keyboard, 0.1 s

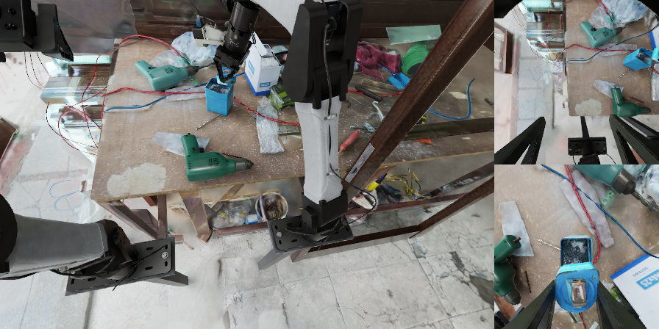R -22 384 543, -24 97 6, 33 2 95, 52. L -317 221 321, -10 88 47, 98 1 19, 92. Camera 525, 8 85 52, 100 -9 0

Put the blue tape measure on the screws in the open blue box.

R> a2 f2 w1 x41
